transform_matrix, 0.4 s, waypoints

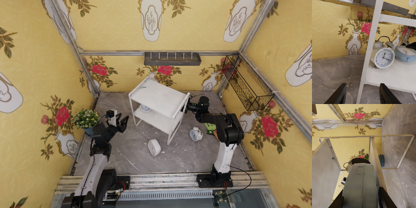R 452 -100 195, 30 95 0, -2 0 -100, 41. L 315 240 242, 89 -45 -7, -44 -89 14, 50. Camera -130 61 894, 64 -2 -77, -2 -100 1
right matrix: 0.955 -0.023 0.297 0.452 -0.297 0.003 0.955 -0.100 -0.023 -1.000 -0.004 0.195; gripper: 0.041
left matrix: 0.126 -0.440 0.889 0.315 0.090 -0.887 -0.452 0.240 0.988 0.137 -0.072 0.242; gripper: 0.050

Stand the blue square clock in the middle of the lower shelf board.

right matrix: 0.957 -0.004 0.291 0.459 -0.291 0.004 0.957 -0.108 -0.005 -1.000 0.003 0.217; gripper: 0.000
left matrix: 0.127 -0.441 0.889 0.315 0.089 -0.887 -0.453 0.240 0.988 0.136 -0.073 0.242
